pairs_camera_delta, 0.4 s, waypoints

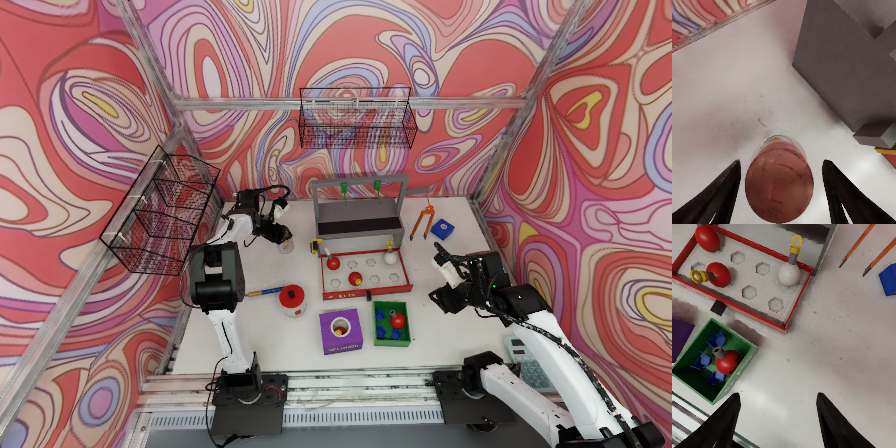R 297 188 774, -28 16 95, 86 -40 32, 64. L -199 28 1004, 40 16 90, 81 40 -43, 71. Camera 891, -1 -64 -77

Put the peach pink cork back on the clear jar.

R: position x=+0 y=+0 z=+0 rotation rx=+0.1 ry=-0.1 rz=+0.0 grip=+1 | L: position x=+0 y=-2 z=-1 rotation rx=+0.2 ry=+0.0 rz=+0.1 grip=+1
